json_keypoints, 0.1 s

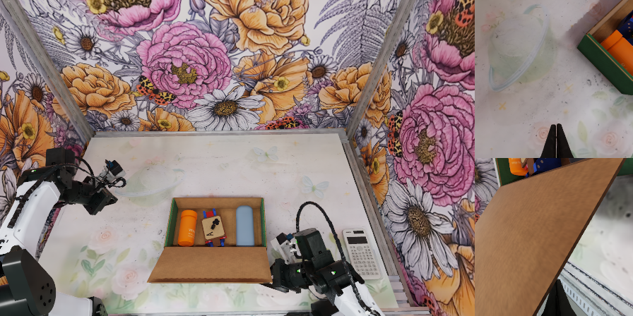R 99 -137 104, 6 78 -62, -1 -62 -78, 0. L 318 301 173, 34 -35 -87, -70 -71 2, 0. Camera -119 -69 897, 63 -1 -77, -2 -100 0
{"right": {"points": [91.1, -231.0, 178.0, 98.8, -131.0, 111.4, 98.7, -143.4, 95.7]}, "left": {"points": [278.3, 343.8, 278.1, 311.4, 294.2, 173.5, 325.5, 308.4, 173.1]}}

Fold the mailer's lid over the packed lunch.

{"right": {"points": [115.2, -231.3, 229.2, 128.2, -131.2, 163.6, 128.1, -143.6, 147.7]}, "left": {"points": [278.3, 343.5, 278.2, 311.4, 294.0, 173.6, 325.5, 308.2, 173.2]}}
